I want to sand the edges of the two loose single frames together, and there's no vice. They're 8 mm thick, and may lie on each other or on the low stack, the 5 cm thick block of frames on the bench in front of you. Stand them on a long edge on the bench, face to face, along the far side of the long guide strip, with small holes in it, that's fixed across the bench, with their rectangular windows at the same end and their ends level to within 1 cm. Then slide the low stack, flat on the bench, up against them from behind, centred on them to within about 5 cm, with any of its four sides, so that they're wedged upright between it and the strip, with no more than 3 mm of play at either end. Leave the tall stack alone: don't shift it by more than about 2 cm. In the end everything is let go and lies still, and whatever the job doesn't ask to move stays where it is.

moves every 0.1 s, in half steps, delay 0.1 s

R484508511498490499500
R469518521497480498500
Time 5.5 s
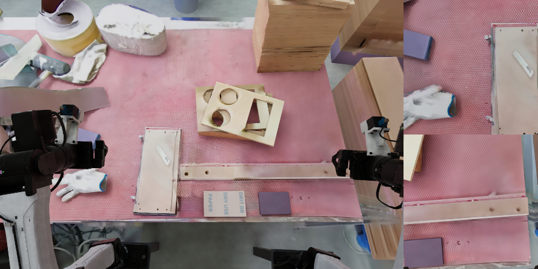C568 R603660296502590544600500494094 L427659303503589545600499496095

R439538544492458497491
R413556562491440496491
R392568579489424494488
R379572586491414496493
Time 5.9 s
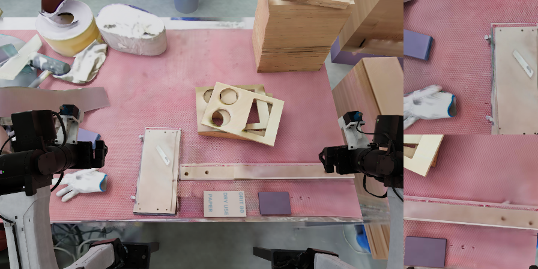C568 R594666302495592539599499515085 L427659303503589545600499496095

R377568590495412496490
R376562587498412499493
R374552590503410502489
R370548592505406504492
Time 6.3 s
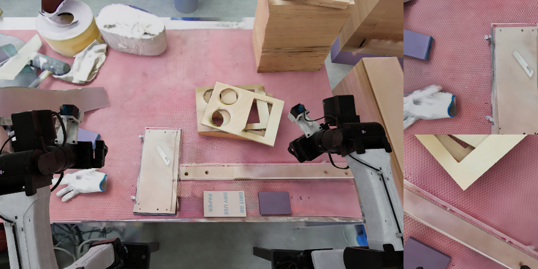C568 R576681315484595526584499555072 L427659303503589545600499496095

R372550586504408505490
R375552576501410506493
R400540552500426507494
R421528531498440509500
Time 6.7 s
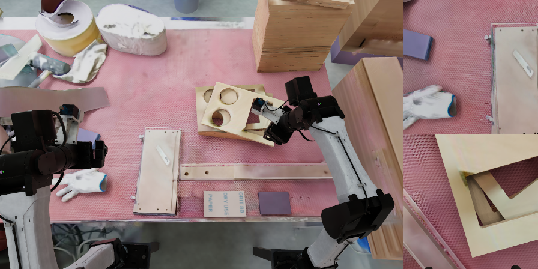C568 R557691331474595518553498585059 L427659303503589545600499496095

R452510504497462508500
R472500491495476506500
R481496483494486505500
R483498482494490505500
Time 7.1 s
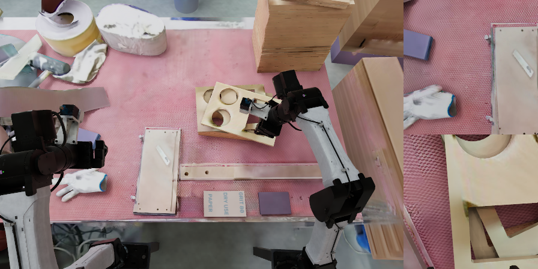C568 R552693336470594515537497593057 L427659303503589545600499496095

R485500484492492504500
R484502485492494504500
R484502485492494504500
R484502485492494504500
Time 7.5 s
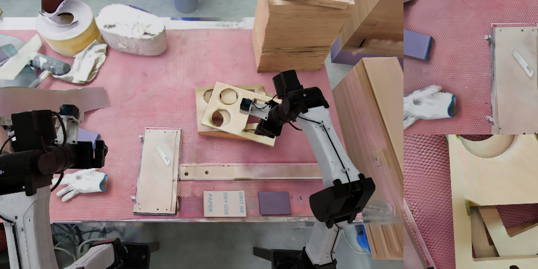C568 R552693335470595514536497593057 L427659303503589545600499496095

R484502485492494504500
R484502485494494505500
R484504485494494505500
R484504485494494505500
R484504485492496504500
R484504485492496504500
R484504485494496505500
R484504485492496504500
R484504485492496504500
R484504485492496504500
R484504485492496504500
R485504486492496504500
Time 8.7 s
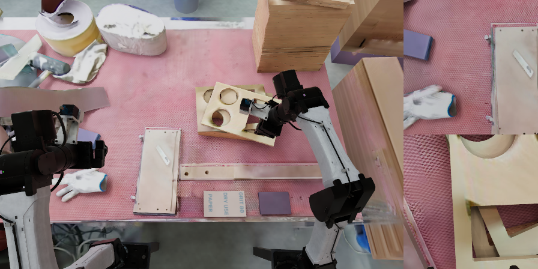C568 R551693335470595514535497594057 L427659303503589545600499496095

R487502488494496505500
R492502491495498504500
R495500494
R495500494
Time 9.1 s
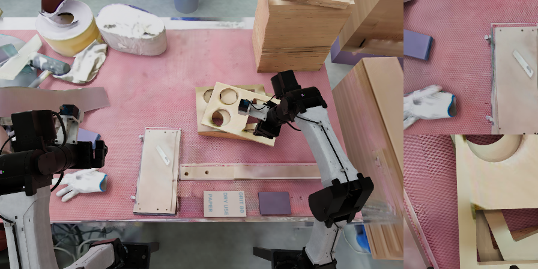C568 R550693334469594512534499594057 L427659303503589545600499496095

R496500495
R494520495
R490538497
R488564496496498502492
R486570499500498503492
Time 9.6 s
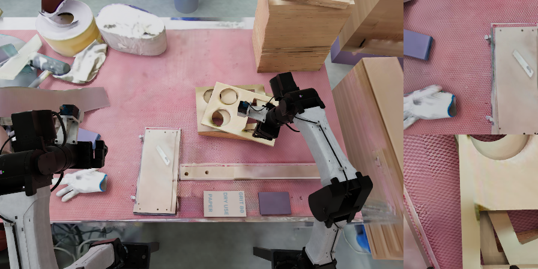C568 R550697333469595509534502594056 L427659303503589545600499496095

R485558506
R487546510508498503500
R489530514509498504500
R490524513508500503500
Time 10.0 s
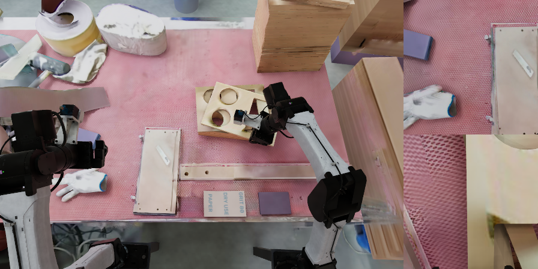C568 R549708332470595507533504594050 L427659303503589545600499496095

R494522508506500502500
R495520504
R496520502
R497518500
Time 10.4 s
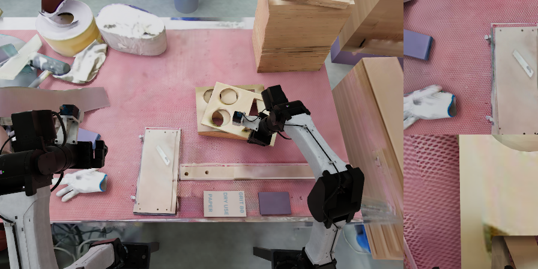C568 R548712333469595509533502595050 L427659303503589545600499496095

R499518502
R498522499
R498516499
R498512499
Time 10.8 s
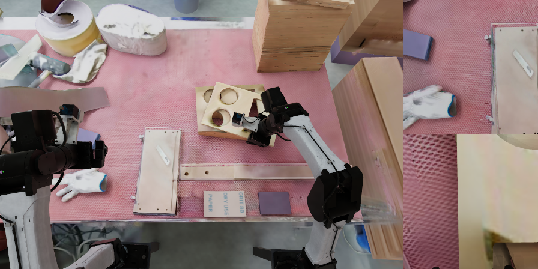C568 R548714334469594510532501595050 L427659303503589545600499496095

R498508499
R500506497
R499508494
R499508494
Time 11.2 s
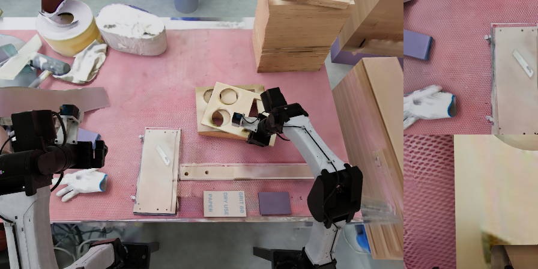C568 R548714334468594511532500595050 L427659303503589545600499496095

R499508494
R499508494
R499506494
R499506494
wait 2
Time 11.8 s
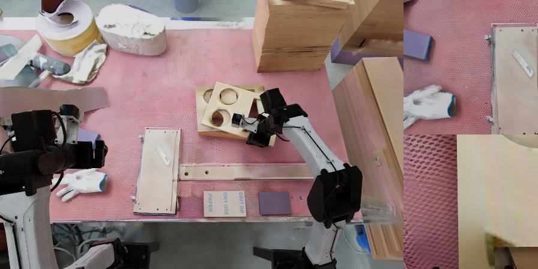C568 R548715334469594510532501595050 L427659303503589545600499496095

hold
hold
R500496500499500502491
R500490500499500502491
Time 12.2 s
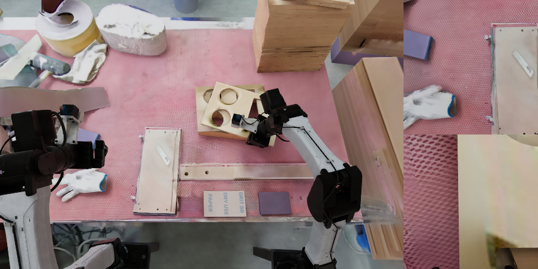C568 R548716333469594510532501595048 L427659303503589545600499496095

R500490500499500502460
R499490502502500501460
R500492500499500502478
R500492500500500500478
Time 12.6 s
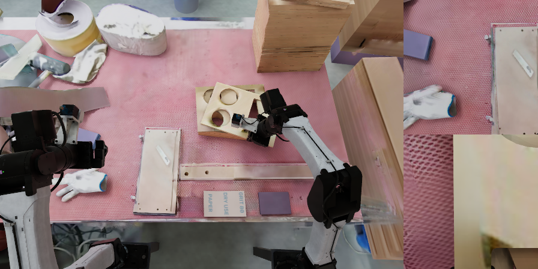C568 R547716334468594510532501595023 L427659303503589545600499496095

R500492500500500500478
R495468514508500503490
R489444527515498506490
R489428532515492506490
R488414536515486506490
R487422548515472506490
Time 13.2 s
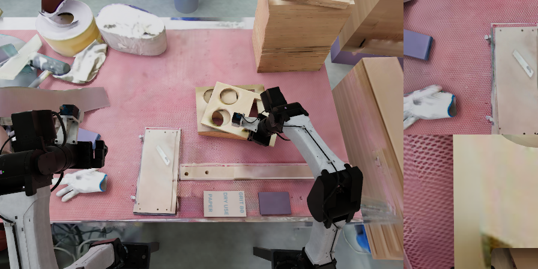C568 R547712334469594510532501595024 L427659303503589545600499496095

R488438549514460505490
R491464541509456504490
R496480532505456504490
R500488520503462502490
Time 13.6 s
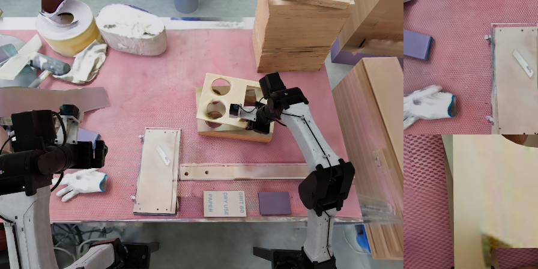C568 R544706341467594508516498599024 L427659303503589545600499496095

R504488518505468504490
R508488513505474504490
R506482512505480506490
R505484514507484508490
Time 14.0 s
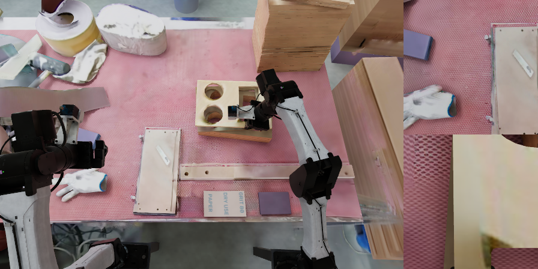C568 R544709343468595500502500600024 L427659303503589545600499496095

R506486512508486509490
R505488514510488507490
R504484515511492508490
R504484515508494509490
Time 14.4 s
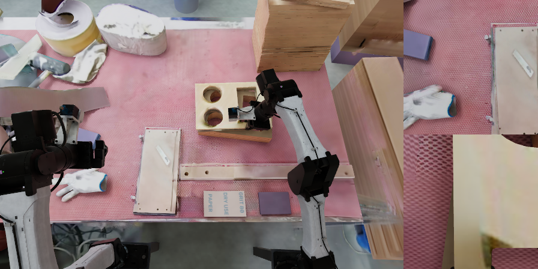C568 R545711343468595498496501600024 L427659303503589545600499496095

R501482516508496509490
R501476518510498510490
R501476518510498510490
R501476518510498510490
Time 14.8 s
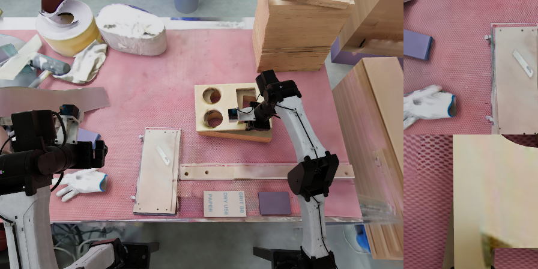C568 R545712343469595497495501600024 L427659303503589545600499496095

R500476517510498510490
R500476517510498510490
R500476517510498510490
R500476517510498510490
R500476517510498510490
R500476517510498507490
R499478514508498506490
R497480510508498503490
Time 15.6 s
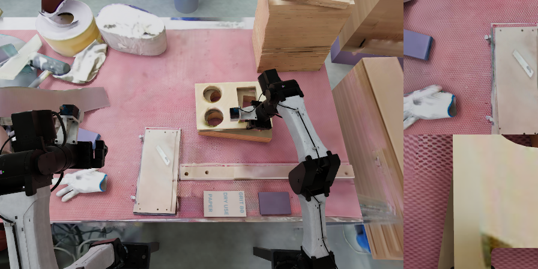C568 R546711344466594499495499600024 L427659303503589545600499496095

R495488504
R497494500
R497494500
R497494500
R497494500
R497494500
R497494500
R497494500
R497494500
R497494500
R497494500
R500506497497500500490
R502516494494500498490
R503528492492500497490
R504536491491500496490
R504540491491500496490
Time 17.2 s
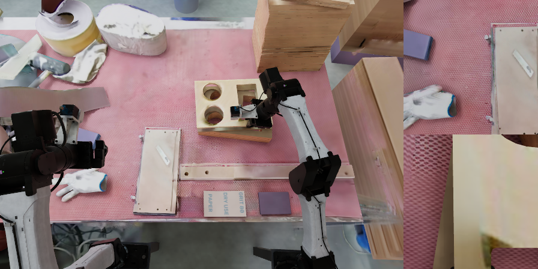C568 R546710345465594500494498600024 L427659303503589545600499496095

R505540494492500497490
R504538498494502498490
R503532500
R503524500
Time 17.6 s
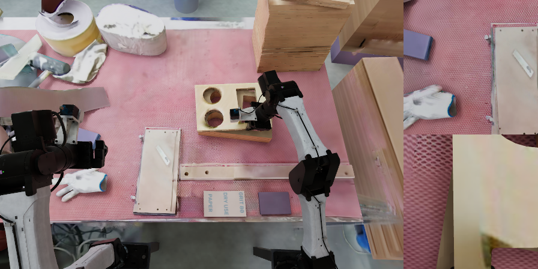C568 R546714344466594497494501600024 L427659303503589545600499496095

R503518500
R503516500497500498523
R503516500498500496523
R503516500498500496520
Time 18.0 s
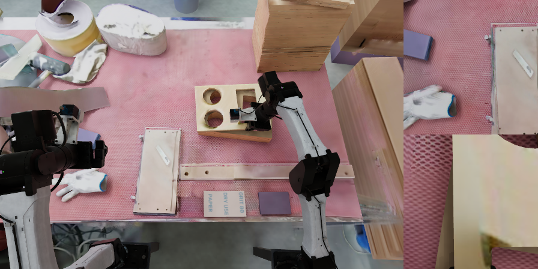C568 R545714344465594498494500600035 L427659303503589545600499496095

R508518493495502494500
R510518487492502494500
R511518486490502493500
R510526483489502492500
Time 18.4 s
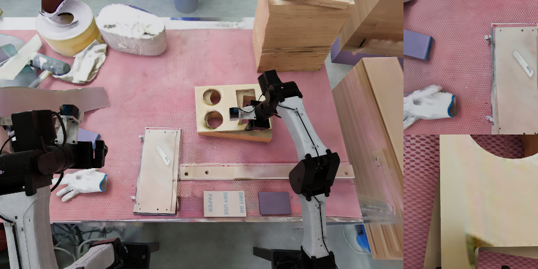C568 R545714346463593501493496600045 L427659303503589545600499496095

R512532481489502492500
R510538480489502492500
R510536480489502492500
R510524483490502493500
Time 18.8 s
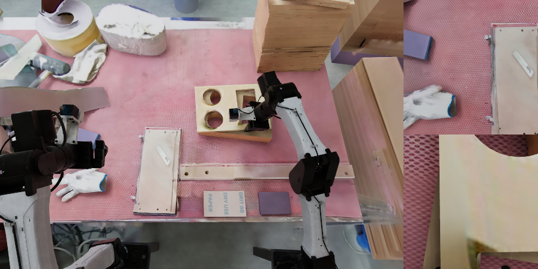C568 R545716346463593500494497600045 L427659303503589545600499496095

R512520484492502491500
R513520482492502491500
R512520481492502491500
R513520482492502491500
R512520484492502491500
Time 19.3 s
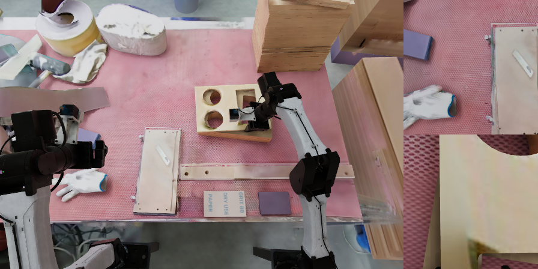C568 R545716346463593500494497600045 L427659303503589545600499496095

R513520482490502490500
R513520482490502490500
R513520482490502490500
R512520484492502491500
R512520484492502491500
R512520484492502491500
R513520482490502490500
R513520482490502490500
R514520485492502491500
R514520485492502491500
R514520485492502491500
R512520484492502491500
R512520484492502491500
R514520485492502491500
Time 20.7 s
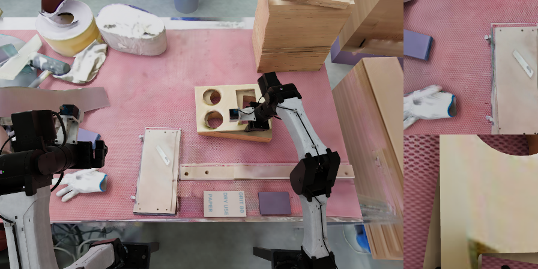C568 R545716346463593500494497600045 L427659303503589545600499496095

R514520485492502491500
R514520485492502491500
R514520485490502490500
R514520485489502492500
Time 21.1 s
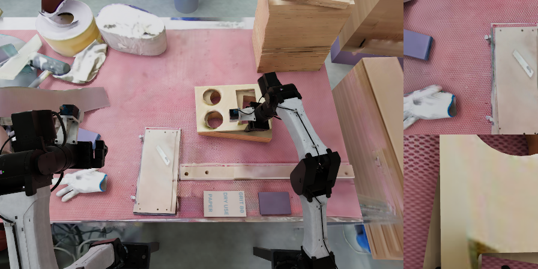C568 R545716346463593501494497600045 L427659303503589545600499496095

R514520485489502492500
R514520485490502490460
R511520486490502490460
R509518492493502492476
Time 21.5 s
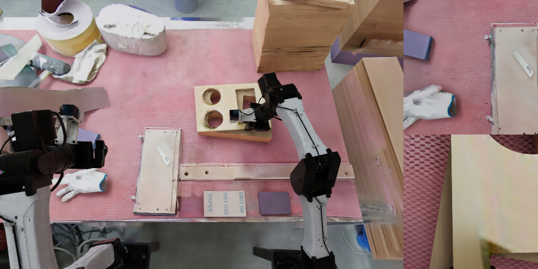C568 R545716344463593499494499600024 L427659303503589545600499496095

R511518496496502492478
R511518496496502492478
R511518496496502492478
R504490505501502498490
R496462512509500504490
R488420513516498509490
R482380514521498516490
R478364509522506517490
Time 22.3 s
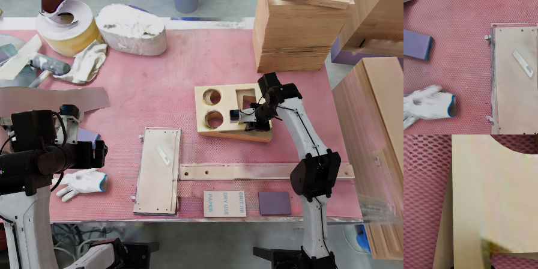C568 R545714343464593498494500600024 L427659303503589545600499496095

R474362511525514519490
R471374505521534519490
R468368506523550520490
R462360511527570521490
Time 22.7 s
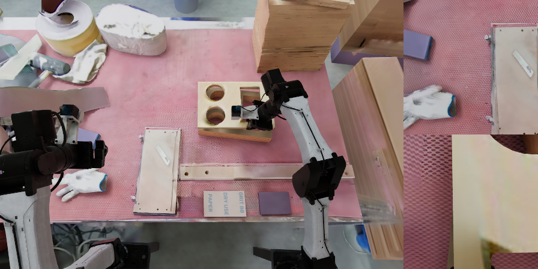C568 R546707341463593499504502600024 L427659303503589545600499496095

R456352522531582519490
R455350526526590522490
R459352531519594527490
R463358525507600538490
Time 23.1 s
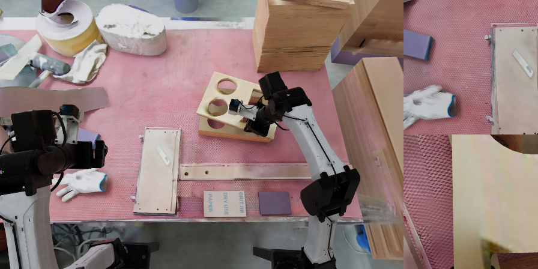C568 R541698336465593510540505591024 L427659303503589545600499496095

R468364516495604546490
R468364509492602557490
R463358502492600567490
R456350502502594574490
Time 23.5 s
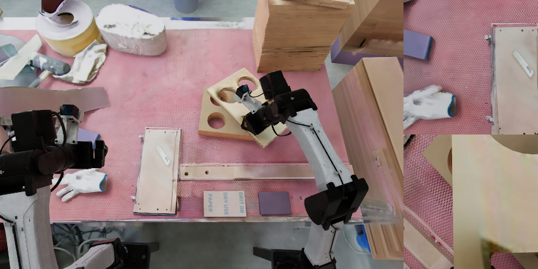C568 R539690334461591516578524558024 L427659303503589545600499496095

R453340509511592578490
R453332519524588581490
R449324527533586583490
R447316530543586585490
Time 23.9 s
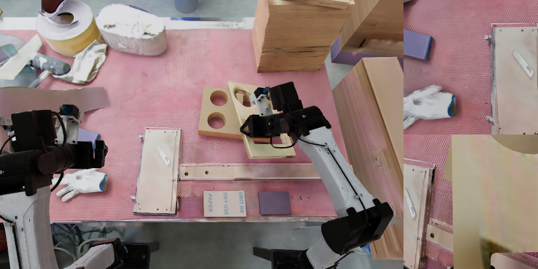C568 R536682327449582527586550512024 L427659303503589545600499496095

R450308533549590587490
R457302533558596589490
R466294535564602591490
R478296539571604589490
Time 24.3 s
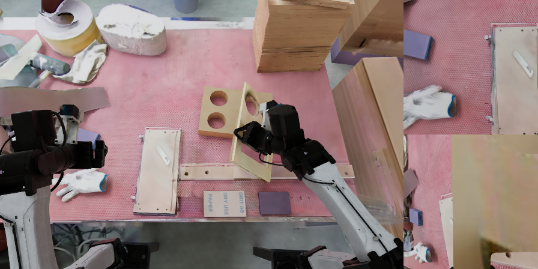C568 R529675321445566551567571480024 L427659303503589545600499496095

R491298538575606587490
R504308538578606582490
R517318530578606579490
R527330523578606572490
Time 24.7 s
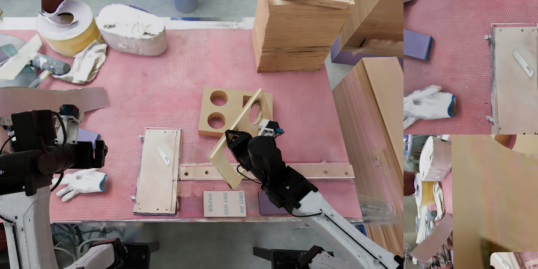C568 R522671319460546579540587470024 L427659303503589545600499496095

R535342517578608569490
R534364511574610558490
R536394499567612551490
R540416490554604541490
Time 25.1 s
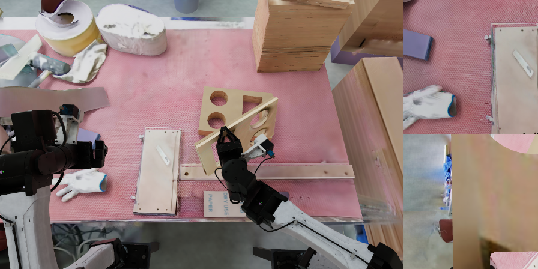C568 R518665320490519598517597482024 L427659303503589545600499496095

R544422485545596537490
R545434487538576536490
R542458484530556533490
R535488484522538527490
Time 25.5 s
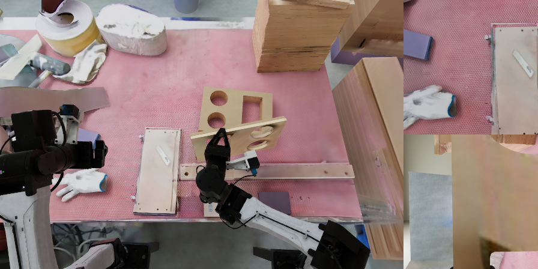C568 R519667320524504597508600494024 L427659303503589545600499496095

R524514485517526520490
R515526486514518515490
R510526490510514513490
R504522491509510512490
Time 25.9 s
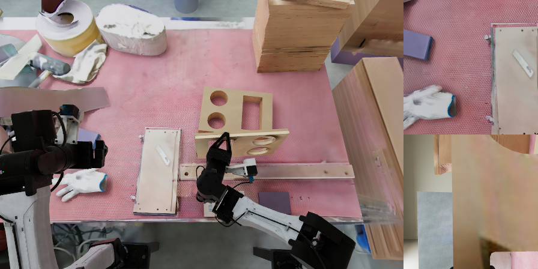C568 R522675320533501594503600498024 L427659303503589545600499496095

R504522491507508510490
R504522491505508506490
R503524492504508505490
R500508493504506505490
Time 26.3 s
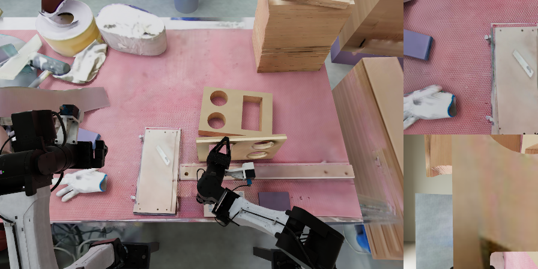C568 R523682319535501594503600498024 L427659303503589545600499496095

R498504493502504504490
R496504495
R494502495
R494502495
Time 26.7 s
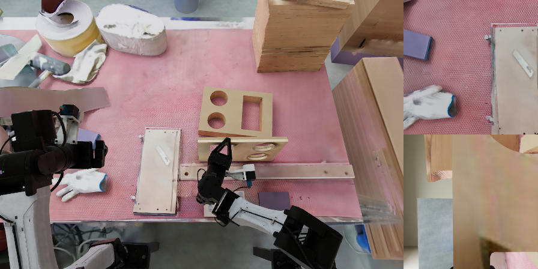C568 R524682319537500593501600499024 L427659303503589545600499496095

R492502497
R492502497
R492502497
R492502497
R492502497
R492502497
R492502497
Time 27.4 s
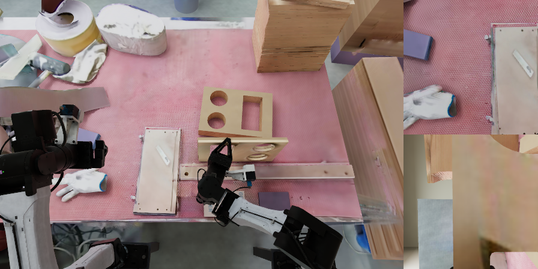C568 R524682319537500593501600499024 L427659303503589545600499496095

R491500498
R490500500
R490500500
R490500500
R490500500
R490500500
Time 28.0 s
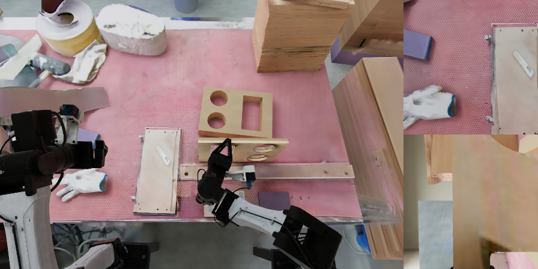C568 R524682318538500592501600500024 L427659303503589545600499496095

R492500501
R492500501
R492500501
R492500501
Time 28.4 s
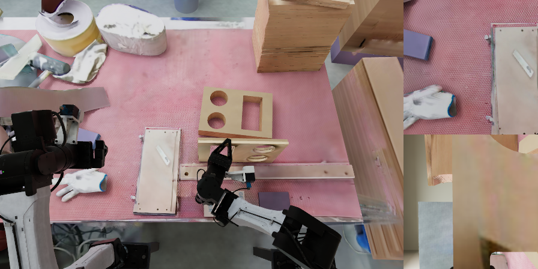C568 R524682318539500592501600500024 L427659303503589545600499496095

R492500501
R492500501
R492500501
R498496496500498497490 L516508509
R503492490499498494490 L531514521
R505496481498498493490 L563532543498500499495
R508498473496500492490 L584546561498500499495
R511500468496502492490 L601560582498496499492
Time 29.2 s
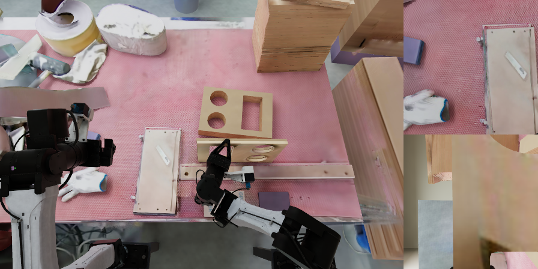C568 R523682318538500592501600499024 L434661306505589545600498492092

R512502464496502492490 L609564595501492498494
R513502460494502488490 L608560599504488498493
R511502458494502485490 L606556598507488498500
R514504465494504485490 L608554599507488498493
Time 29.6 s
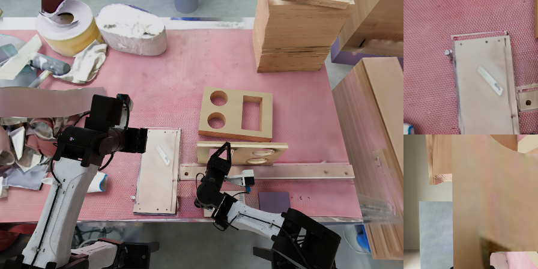C568 R523682315539500592500600500024 L452671317508591541599497487083

R516504472492504484490 L614550601507490498495
R517504481492504484490 L617544604510490497493
R516504482492504484490 L614540601511492496495
R514500485494502488490 L613542599510492497493
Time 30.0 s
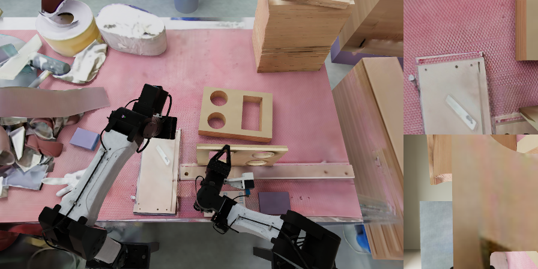C568 R523682313539500592500600500024 L474683332509591540599496487074

R511498488496500492490 L618546599508494496495
R510500490496498492490 L616548595507494498493
R508504493496496495490 L609550585504496498500
R508504493496496495490 L582540564503494500500
